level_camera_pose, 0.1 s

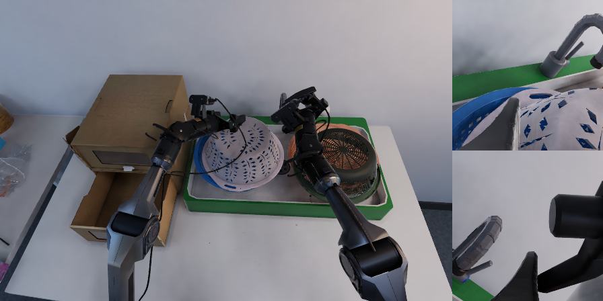R 189 567 606, 11 12 99, 69 -73 1, 67. L -30 627 615, 65 39 65, 76 -37 -54, 99. Camera 889, -5 79 61, 100 6 0
R547642401511512599569427501067 L492657404565539565576463446099

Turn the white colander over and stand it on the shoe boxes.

L495659405566543562575463446099
